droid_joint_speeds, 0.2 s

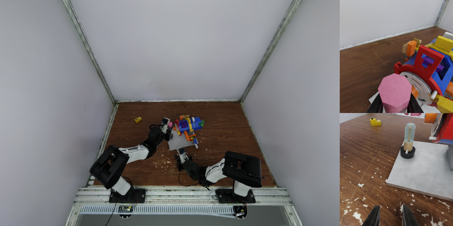R joints 69 101 25 49 34 19, 222 14 54, 78 48 -40, 50 -86 -5, 32. L joints -33 90 36 36 -2 -2, 378 68 150, 82 -49 -30, -51 -86 2, 33. Camera -130 49 910, 64 2 -77, 0 -100 -2

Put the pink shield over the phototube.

[0.00, 0.00, 0.00, 0.00, 0.00, 0.00, 0.67, 0.00, 0.10, -0.08, 0.19, 0.01, -0.01, 0.81]
